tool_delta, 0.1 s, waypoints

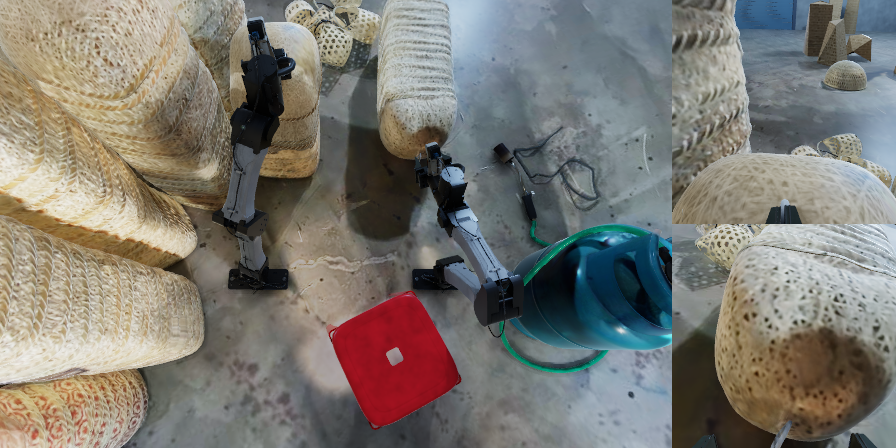R 282 1004 559, -18 29 94, 95 -19 24, 64. L -166 666 668, -15 5 99, 99 -5 15, 4. Camera 1237, 0 95 32, 100 0 0

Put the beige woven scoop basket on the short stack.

R496509504491493521501 L470495524500492504496
